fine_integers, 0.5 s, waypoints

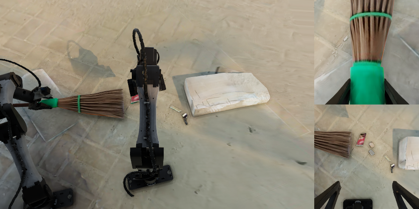R 279 -271 308, 46 -2 -89, -1 -100 2, 93. L 472 195 67, -1 -64 -77, -99 12 -9, 52. Camera -259 -182 1061, 51 -13 -85, -24 -97 1
27942,-27138,30824,30375,-62,7351,9320,47165,19527,6655,16901,-19688,7083,5201

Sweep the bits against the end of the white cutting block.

27933,-27132,30827,30377,-63,7349,9320,48414,19285,6636,17138,-19499,7177,4654
